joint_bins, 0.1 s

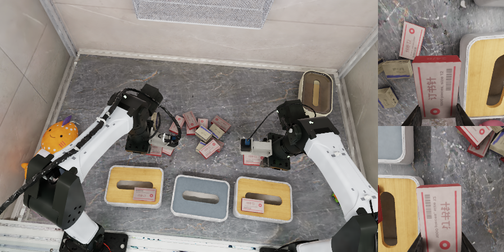R joints 15 90 74 -68 -15 -74, 276 -191 140, 2 27 -96, 100 -3 1, 38. L joints -23 98 81 -72 0 69, 285 183 130, 1 -1 -100, -100 1 -1, 38. Camera -25 29 917, 45 2 -89, 9 -100 2

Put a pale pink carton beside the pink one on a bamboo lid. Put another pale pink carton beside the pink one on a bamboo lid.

128 128 128 129 128 128 59 128 128 128 128 128 128 60
